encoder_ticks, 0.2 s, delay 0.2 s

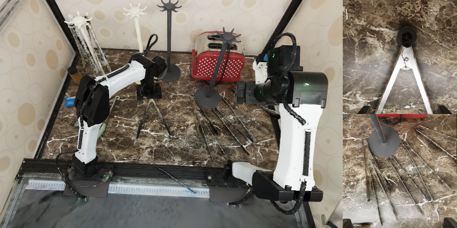R joints 1 68 102 -94 1 0, 212 -303 340, 49 1 -87, 2 -100 0, 91. L joints -35 122 104 -70 -1 -44, 344 69 79, 2 0 -100, 16 -99 0, 66. Camera -158 -40 862, 48 0 -88, 4 -100 2
2061,2823,3211,975,2056,2050,91,1651,3440,3233,1246,2036,1551,66

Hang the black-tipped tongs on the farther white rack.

2061,2823,3211,975,2056,2050,91,1648,3462,3193,1321,2034,1555,66
